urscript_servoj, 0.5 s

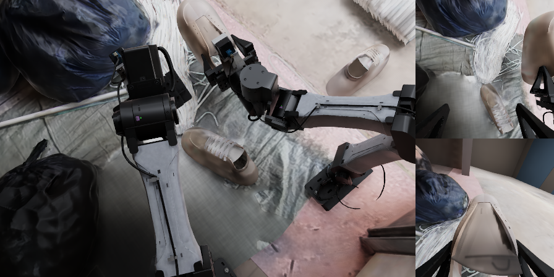R joints 28 83 45 27 38 -7, 422 -144 252, 97 -18 -15, -14 -96 23, 83. L joints -26 104 123 -77 -3 -23, 385 69 308, 49 -19 -85, -10 -98 16, 94. Camera 88 157 933, 24 -19 -95, -62 -78 0
servoj([0.4899, 1.4487, 0.7864, 0.4736, 0.6608, -0.1214]) # right
rq_move(31) # right
servoj([-0.4623, 1.8198, 2.1407, -1.3470, -0.0503, -0.3970]) # left
rq_move(2) # left

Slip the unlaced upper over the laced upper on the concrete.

servoj([0.3388, 1.3602, 0.7847, 0.3142, 0.7000, 0.0034]) # right
rq_move(48) # right
servoj([-0.4935, 1.7910, 2.0694, -1.3542, -0.0467, -0.1893]) # left
rq_move(0) # left
